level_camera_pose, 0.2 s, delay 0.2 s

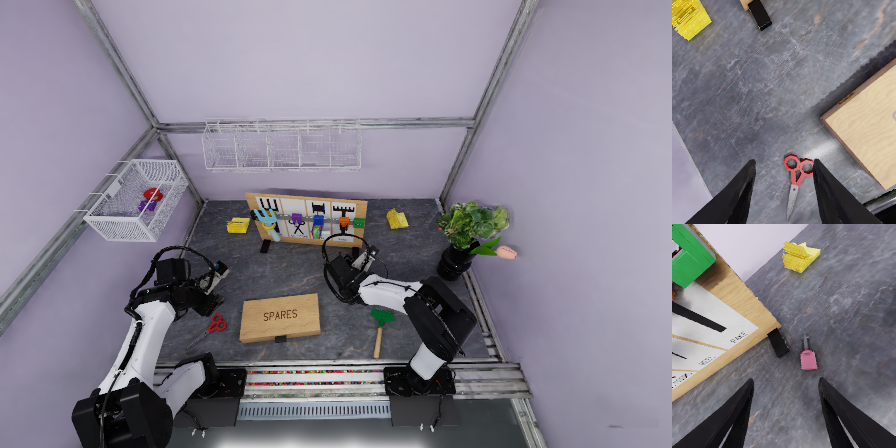R 68 801 470, 20 59 78, 78 38 -50, 64. L -388 775 343, 14 89 44, 83 14 -54, 56. Camera 886, -1 77 63, 100 1 0
R517700368520559578578538450064 L403694336514589544583514446056

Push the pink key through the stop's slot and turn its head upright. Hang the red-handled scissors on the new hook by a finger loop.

R519707363537566565586502450064 L395700321504599511574504433056
